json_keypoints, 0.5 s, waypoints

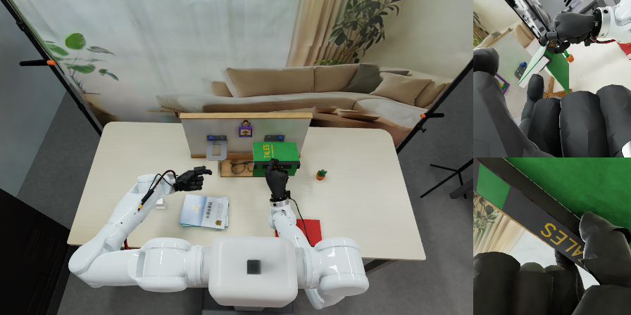R 485 -117 191, 94 14 -30, -32 9 -94, 26, tips -4 -136 190, -6 -170 191, -20 -127 109, -5 -129 101, 11 -124 92. L 411 169 259, 36 -83 43, 2 -46 -89, 37, tips -29 113 191, -29 158 187, -34 122 110, -15 126 104, -3 128 97. Camera -146 24 1277, 52 2 -85, 1 -100 -2
{"right": {"points": [372.4, -134.0, 227.3, 492.7, -119.0, 212.4, 478.2, -115.0, 169.3], "thumb": [-4.3, -136.0, 189.6], "index": [-6.3, -170.5, 190.9], "middle": [-19.8, -127.1, 109.4], "ring": [-4.9, -129.0, 100.9], "little": [11.0, -124.2, 92.3]}, "left": {"points": [367.7, 267.5, 206.6, 411.6, 155.5, 233.6, 410.5, 181.5, 283.9], "thumb": [-29.1, 113.3, 191.1], "index": [-28.9, 158.0, 186.7], "middle": [-33.6, 122.4, 109.9], "ring": [-14.8, 125.9, 104.3], "little": [-3.0, 128.4, 97.2]}}

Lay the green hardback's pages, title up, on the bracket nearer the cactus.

{"right": {"points": [373.6, -135.3, 220.0, 491.0, -119.5, 195.4, 480.4, -116.6, 166.1], "thumb": [-4.0, -135.6, 189.6], "index": [-6.6, -170.8, 191.1]}, "left": {"points": [367.8, 267.8, 206.6, 411.6, 154.9, 232.0, 410.5, 182.6, 285.5], "thumb": [-29.0, 113.3, 191.1], "index": [-28.4, 157.4, 186.3]}}
